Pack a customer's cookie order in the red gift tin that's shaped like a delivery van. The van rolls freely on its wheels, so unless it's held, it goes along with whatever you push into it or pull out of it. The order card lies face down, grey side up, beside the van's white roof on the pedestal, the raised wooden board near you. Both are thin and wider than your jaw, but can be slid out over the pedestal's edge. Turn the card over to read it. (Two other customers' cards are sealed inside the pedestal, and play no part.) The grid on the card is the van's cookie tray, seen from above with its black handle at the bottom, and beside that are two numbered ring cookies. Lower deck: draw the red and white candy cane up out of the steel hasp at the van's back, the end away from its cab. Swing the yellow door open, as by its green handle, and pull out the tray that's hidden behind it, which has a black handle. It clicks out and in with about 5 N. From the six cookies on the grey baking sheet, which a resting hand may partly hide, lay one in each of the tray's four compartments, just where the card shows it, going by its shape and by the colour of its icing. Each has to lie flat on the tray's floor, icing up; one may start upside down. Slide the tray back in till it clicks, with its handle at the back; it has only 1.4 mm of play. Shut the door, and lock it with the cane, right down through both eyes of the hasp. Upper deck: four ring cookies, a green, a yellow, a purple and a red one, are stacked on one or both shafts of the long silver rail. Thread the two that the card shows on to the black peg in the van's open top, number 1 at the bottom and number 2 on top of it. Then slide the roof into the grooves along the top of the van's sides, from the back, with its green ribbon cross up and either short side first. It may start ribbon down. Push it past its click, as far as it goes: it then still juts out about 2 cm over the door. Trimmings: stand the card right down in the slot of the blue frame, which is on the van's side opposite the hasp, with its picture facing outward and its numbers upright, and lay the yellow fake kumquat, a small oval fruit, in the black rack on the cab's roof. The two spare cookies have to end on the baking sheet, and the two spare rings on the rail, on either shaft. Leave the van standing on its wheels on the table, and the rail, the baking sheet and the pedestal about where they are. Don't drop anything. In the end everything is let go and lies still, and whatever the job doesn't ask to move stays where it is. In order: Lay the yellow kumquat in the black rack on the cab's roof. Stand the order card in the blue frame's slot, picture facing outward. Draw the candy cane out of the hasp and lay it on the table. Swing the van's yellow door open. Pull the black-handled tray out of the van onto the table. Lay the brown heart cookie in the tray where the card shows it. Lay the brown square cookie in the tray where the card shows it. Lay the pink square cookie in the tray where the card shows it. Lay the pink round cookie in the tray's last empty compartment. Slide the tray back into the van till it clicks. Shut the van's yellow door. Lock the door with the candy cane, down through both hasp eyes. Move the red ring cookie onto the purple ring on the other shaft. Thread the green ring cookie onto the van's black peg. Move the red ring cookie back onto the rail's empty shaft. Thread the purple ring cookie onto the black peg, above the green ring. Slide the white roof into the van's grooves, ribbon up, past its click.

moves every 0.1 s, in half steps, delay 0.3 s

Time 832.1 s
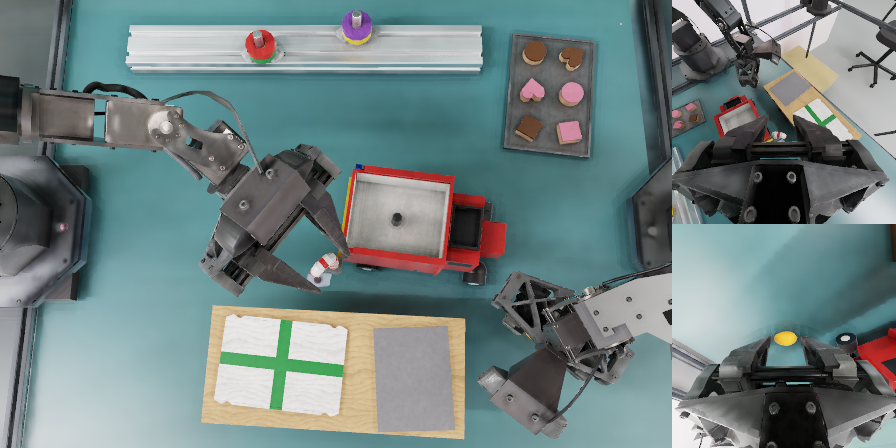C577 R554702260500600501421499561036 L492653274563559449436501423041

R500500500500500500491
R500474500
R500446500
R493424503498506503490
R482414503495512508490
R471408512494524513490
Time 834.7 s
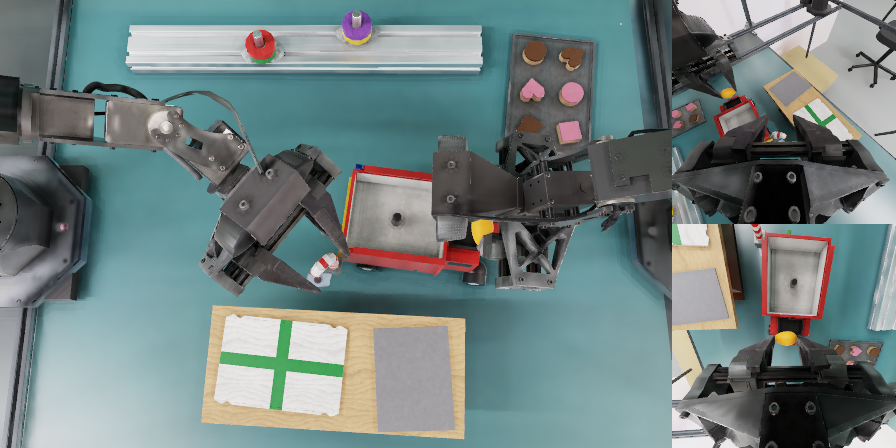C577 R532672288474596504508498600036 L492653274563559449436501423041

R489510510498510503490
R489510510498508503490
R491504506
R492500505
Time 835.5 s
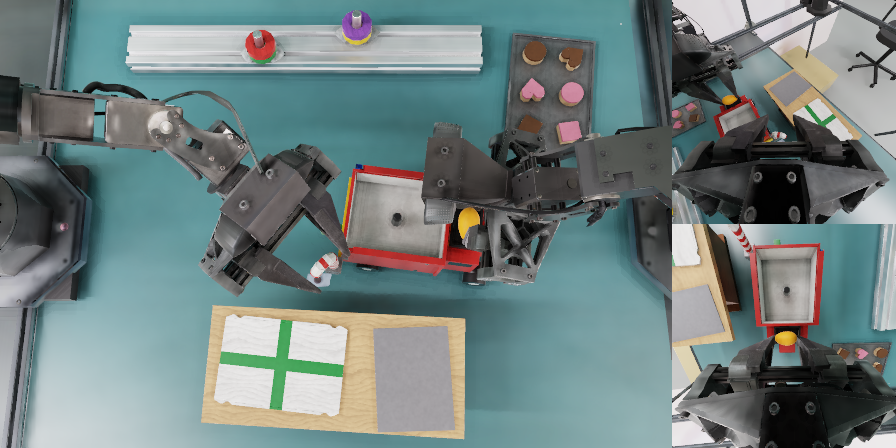C577 R529674290470595504514500599036 L492653274563559449436501423041

R496498502
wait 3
R499506502
R500512504
R502516504502498501490
R503518502
R504520500
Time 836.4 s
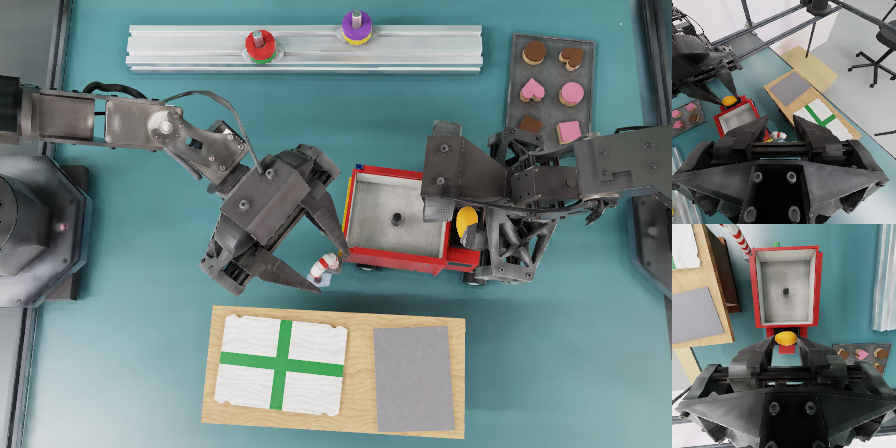C577 R528675290469595504515501599036 L492653274563559449436501423041

R504520500
R504514500
R503508499
R503504499
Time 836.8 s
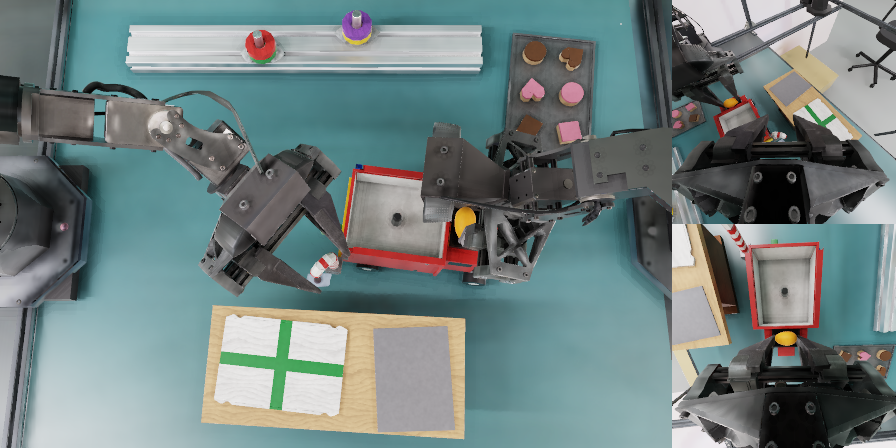C577 R528677290469595504515500599036 L492653274563559449436501423041

hold
R503504499
R503504499
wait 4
R500498500500500500517
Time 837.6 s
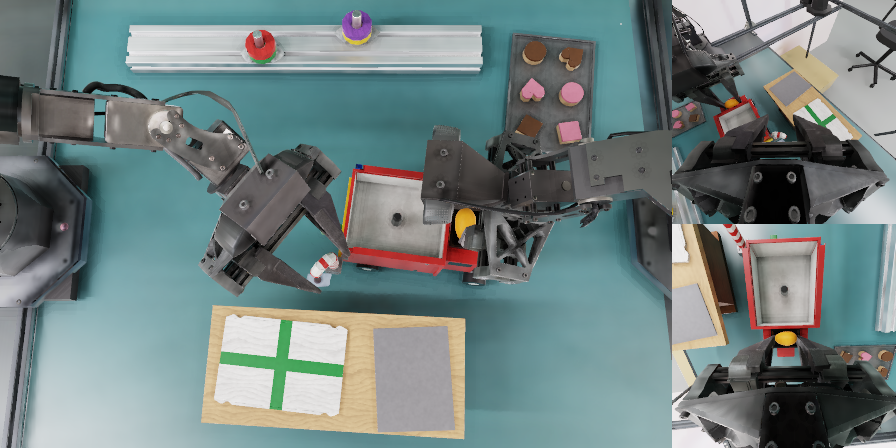C577 R529678291469595505515500599036 L492653274563559449436501423041

R500498500500500500517
R500500500500500500513
hold
hold
hold
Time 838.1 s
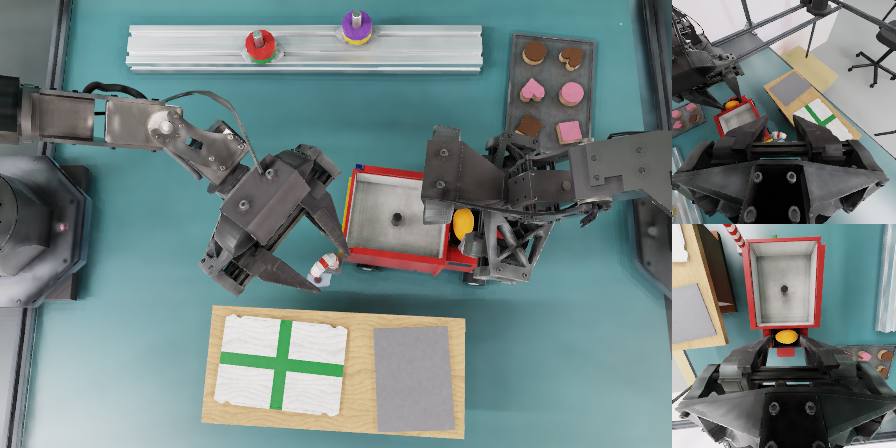C577 R529678291469595505515500599051 L492653274563559449436501423041

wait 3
R501472498499500502500
R501444498496502502500
R498434489485508512500
R493438481474514522500
R493458477467518526500
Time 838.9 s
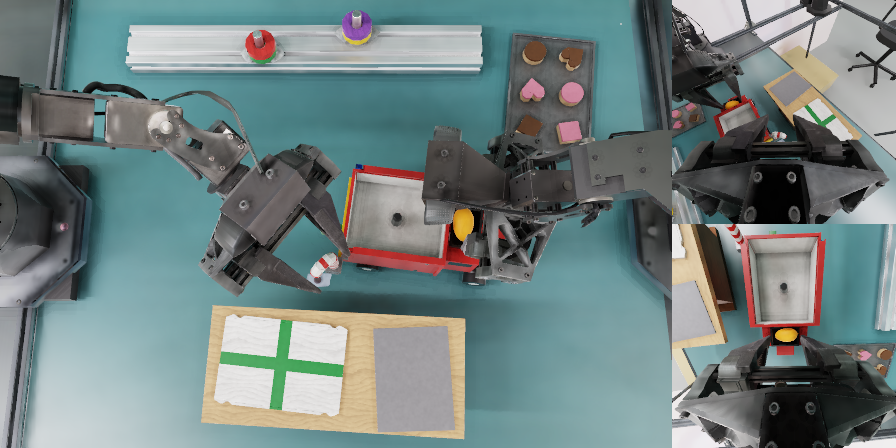C577 R530676290471596504515500599052 L492653274563559449436501423041

R496478476464520527500
R502492475464524527500
R502496475466526528500
R501494472468528527500
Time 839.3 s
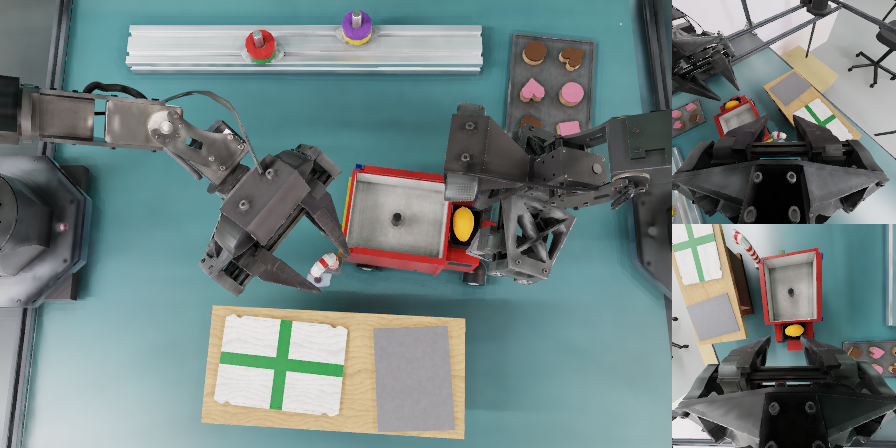C577 R530669286459591491522519596052 L492653274563559449436501423041

R501496472470530528500
R503494466470530528500
R503494462471528527500
R505496458471528524500
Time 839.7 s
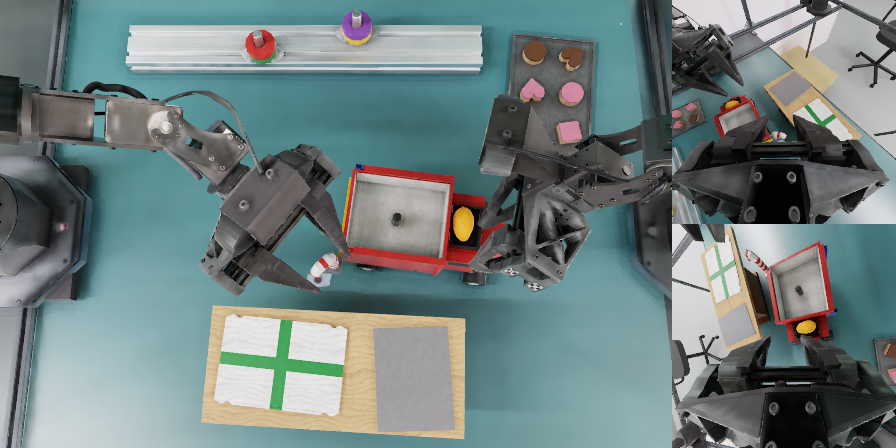C577 R530669282446582483531538587052 L492653274563559449436501423041

R505494458471528524500
R507494455469528523500
R507494455469528523500
R507494452467526522500
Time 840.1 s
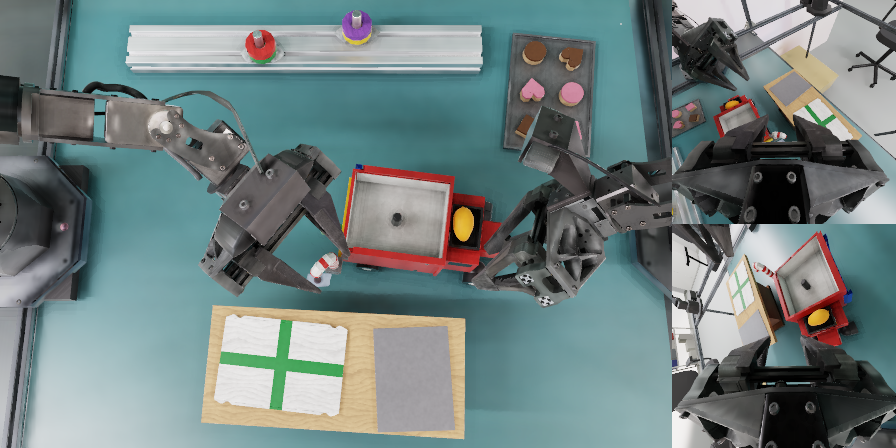C577 R531669275429568481539560570052 L492653274563559449436501423041

R510496452468526520500
R511498450467526519500
R511504450466526516500
R510510452469526518500
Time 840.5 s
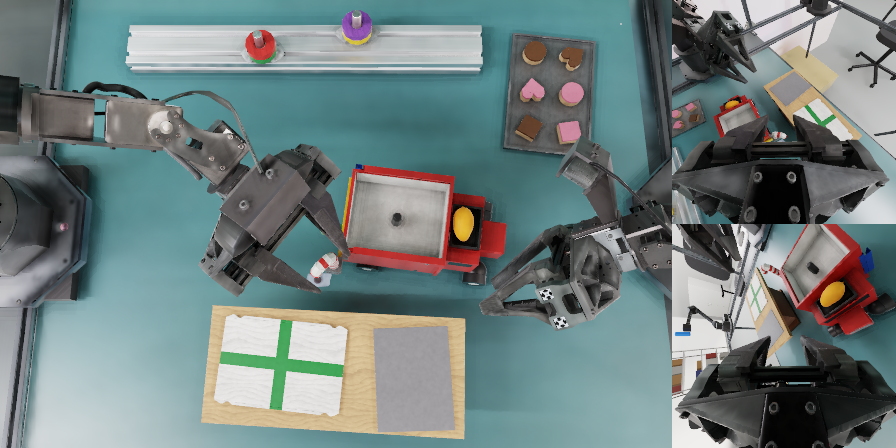C577 R532668268419556481540575552052 L492653274563559449436501423041

R510516454472526518500
R510524459476526523500
R509530463478526527500
R506532468483522534500
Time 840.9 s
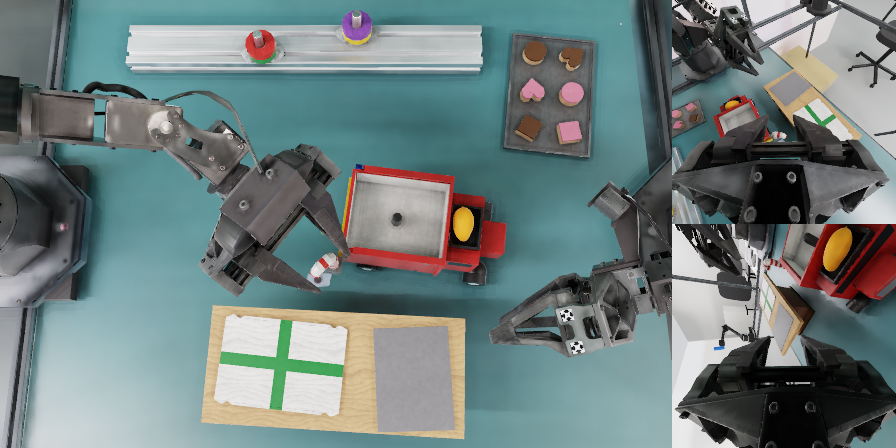C577 R534669258411543484538588527052 L492653274563559449436501423041

R503534469485518538500
R487528473489510540500
R471522475489504540500
R458512485494502527500
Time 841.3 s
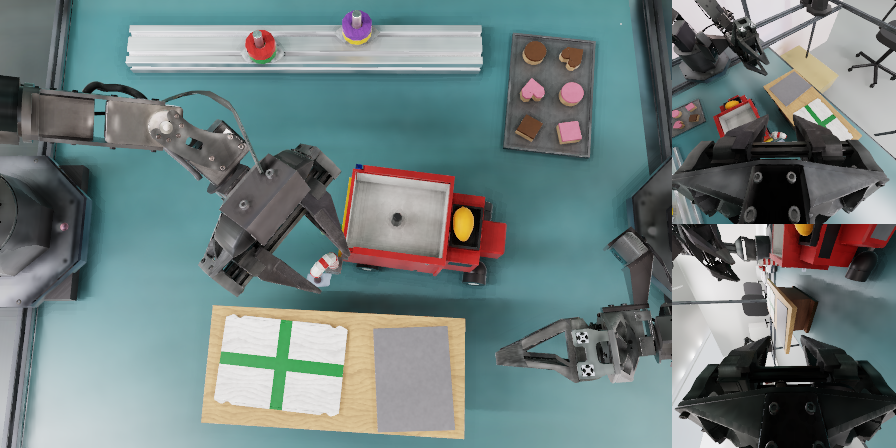C577 R535674252404527494527596507052 L492653274563559449436501423041

R451504495498502515500
R447500504500502507500
R446498506
R449496506
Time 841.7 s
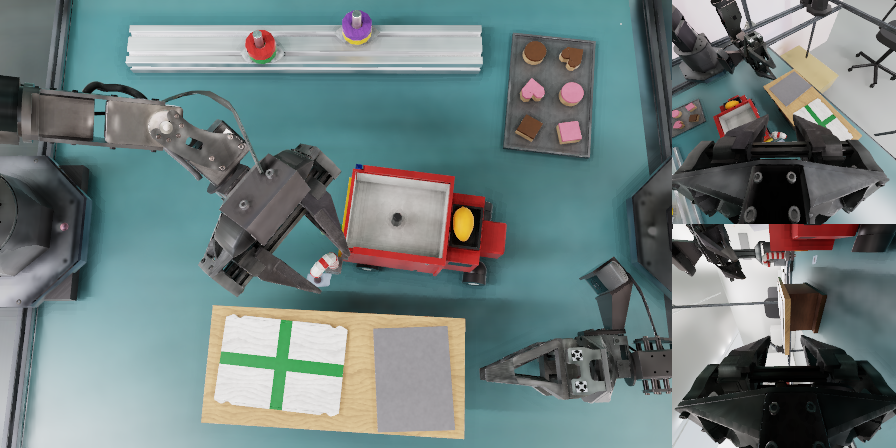C577 R529678248400507496507600500052 L492653274563559449436501423041

R457498504
R465498504
R477496502
R482496503
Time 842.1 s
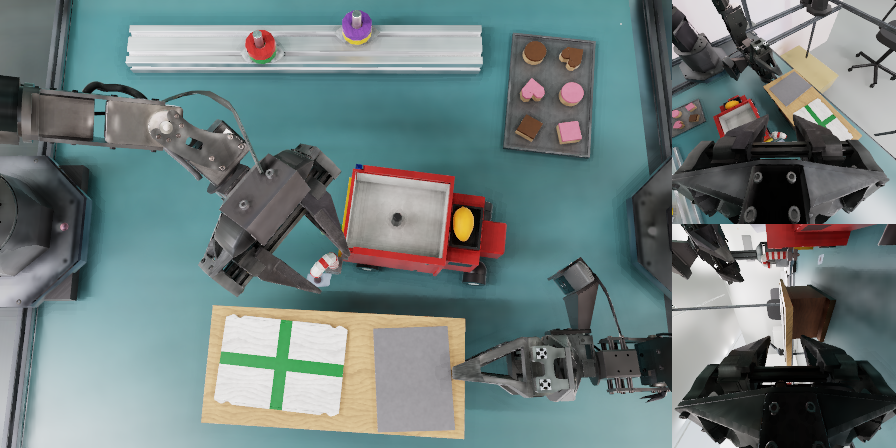C577 R521678249400506496506600499052 L492653274563559449436501423041

R482498503
R479498503
R479496503
R479496503
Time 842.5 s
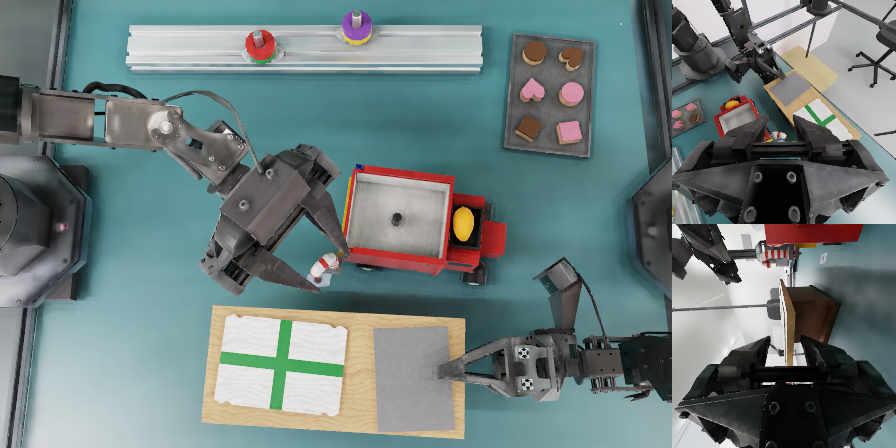C577 R518678248400506496506600499052 L492653274563559449436501423041

R481496504
R488496504
R492496505
R496496502
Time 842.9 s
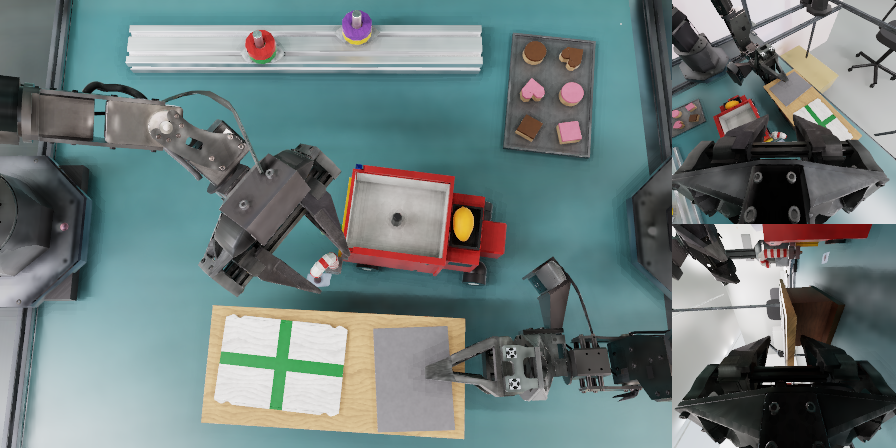C577 R514678249400506496506600499052 L492653274563559449436501423041

R496496502
R496496502
R496496502
R496496502
R498496503
hold
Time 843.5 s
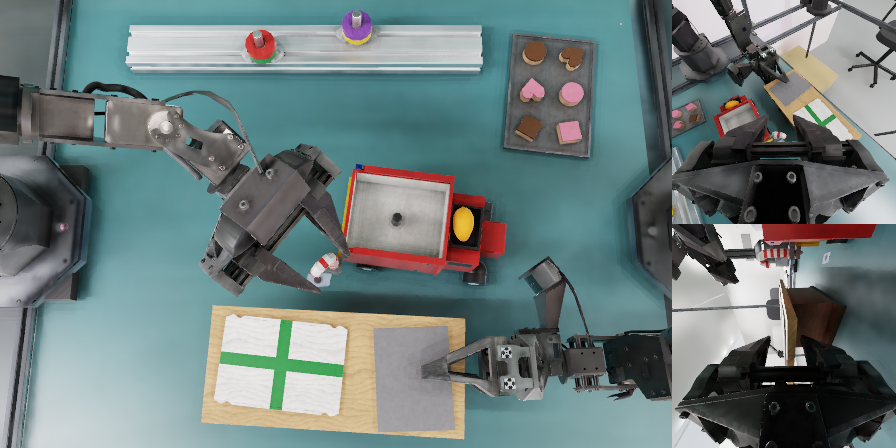C577 R514678249400506496506600500052 L492653274563559449436501423041

hold
hold
R498508499499498502494
R500520500499498502494
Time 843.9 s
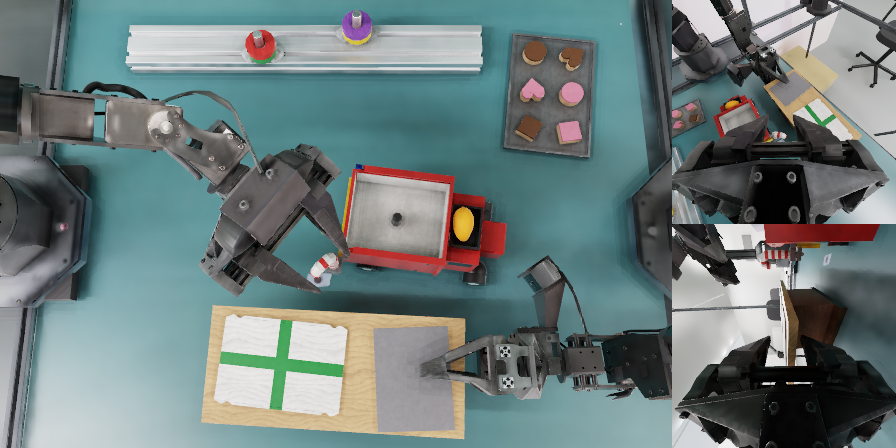C577 R514678249400506496506600500052 L492653274563559449436501423041

R500532500498500499488
R502534501498500499491
R500522500498500499495
R501510498
R502508501
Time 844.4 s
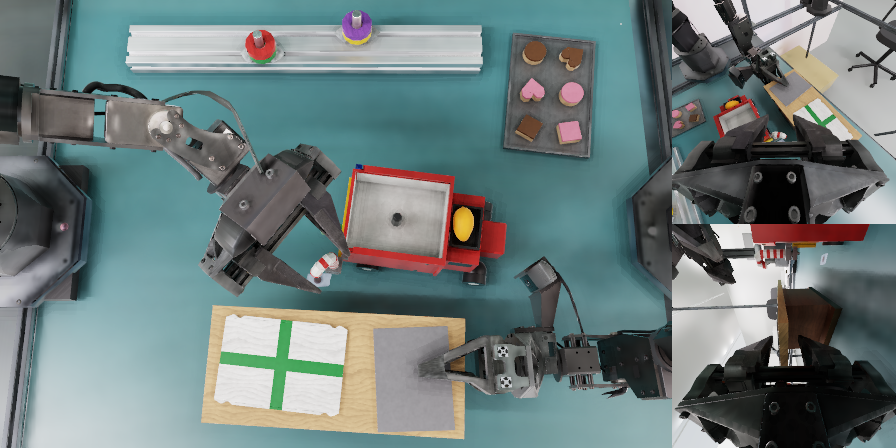C577 R513681249400505496505600500041 L492653274563559449436501423041

R502508501
R502510501
R503510499
R514510500
R524508499
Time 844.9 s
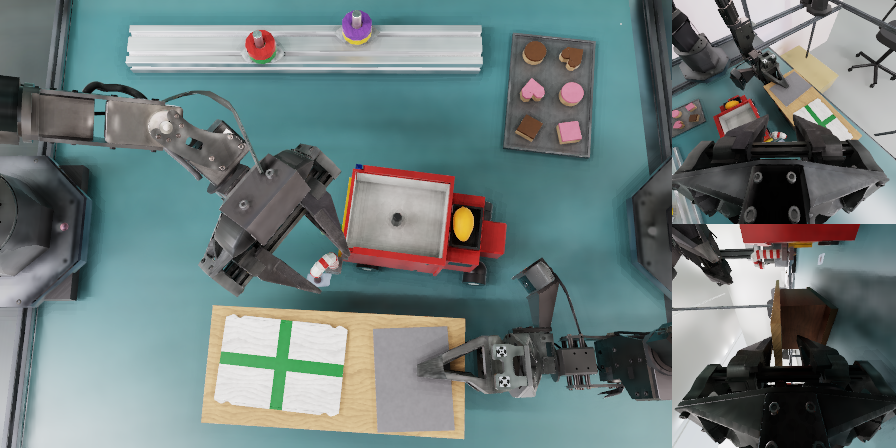C577 R513682249400504496504600500039 L492653274563559449436501423041

R534510498
R542510498
R534508498
R532510499
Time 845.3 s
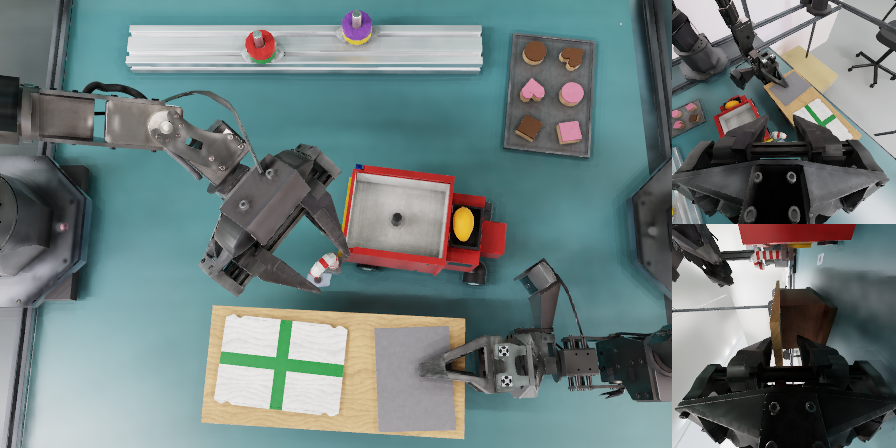C577 R515682249400503497504600499039 L492653274563559449436501423041

R532508499
R532508499
R525508502
R523508501
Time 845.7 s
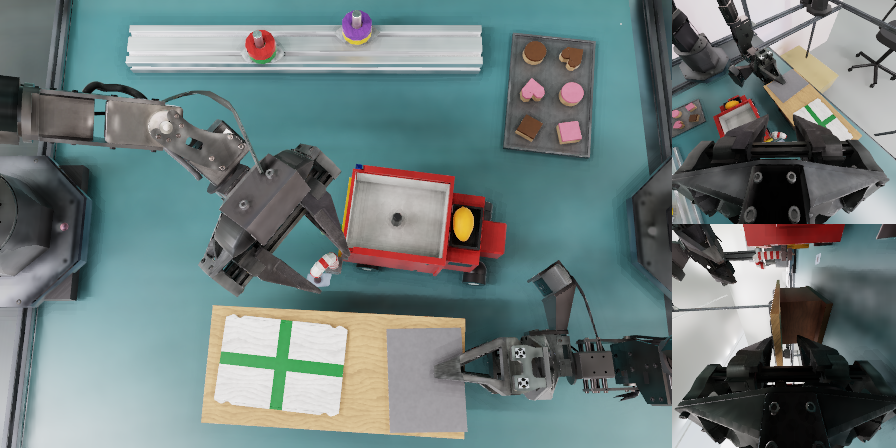C577 R519682249400503497503600498039 L492653274563559449436501423041

R526508500
R529508499
R529508502
R523508501
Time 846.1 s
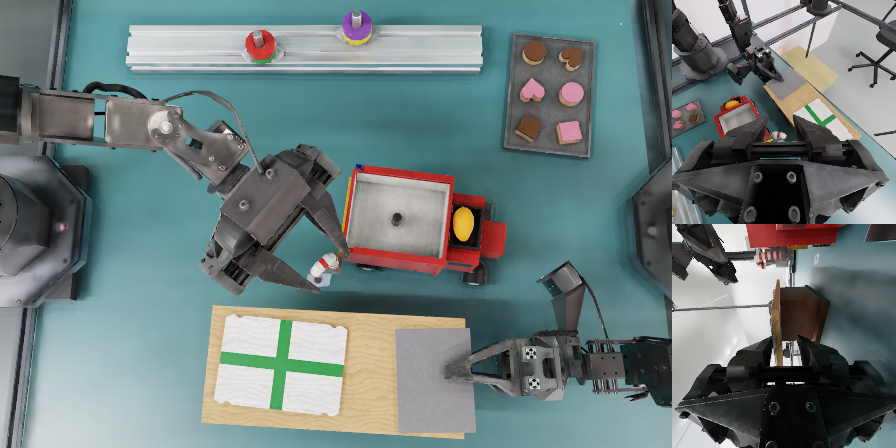C577 R521682248400503497503600498039 L492653274563559449436501423041

R518508502
R513508501
R513508501
R500500500500500500500
